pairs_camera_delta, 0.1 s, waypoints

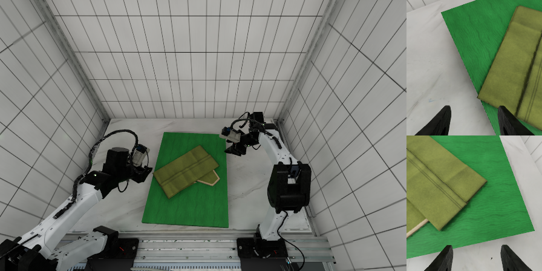R 119 52 867, -66 27 70, 22 -82 52, 55. L -260 140 804, 31 -2 95, 88 38 -28, 56. Camera 886, 0 -63 -78

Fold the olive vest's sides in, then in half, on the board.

R: position x=-27 y=+15 z=+0 rotation rx=-2.0 ry=-3.6 rz=-13.2 grip=-5 | L: position x=+25 y=+14 z=-7 rotation rx=-4.9 ry=+2.6 rz=+7.0 grip=-7
